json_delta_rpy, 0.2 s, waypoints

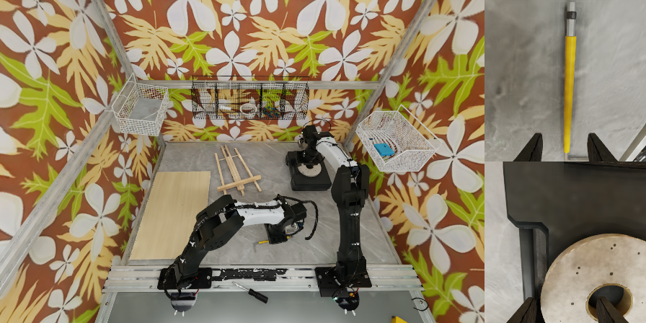R 501 -235 88, 22 0 -98, 5 -100 1, 53. L 148 -47 32, -1 2 -100, -98 -18 1, 41. Camera -135 91 880, 64 -1 -77, -1 -100 1

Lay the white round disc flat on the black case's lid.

{"right": {"position": {"x": -1.5, "y": 0.8, "z": 1.9}, "rotation": {"roll": 0.0, "pitch": -0.1, "yaw": 0.5}, "grip": 0.65}, "left": {"position": {"x": -1.8, "y": -2.5, "z": -22.5}, "rotation": {"roll": -0.9, "pitch": -0.5, "yaw": -0.7}}}
